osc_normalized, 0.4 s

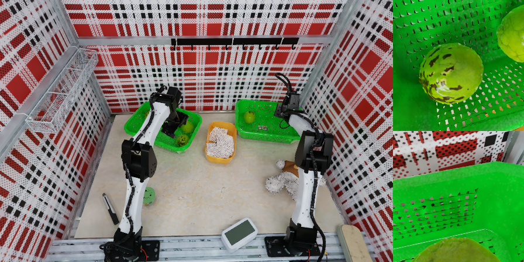R 635 -441 113, 73 -32 -60, -40 -92 0, 60. L 485 140 146, 23 -17 -96, 77 -57 29, 82. Camera -157 71 883, 65 -2 -76, -3 -100 0

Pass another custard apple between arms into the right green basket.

[0.006, 0.001, -0.008, 0.009, -0.004, 0.003, 0.57, 0.009, -0.005, -0.008, -0.012, -0.004, 0.004, -0.75]
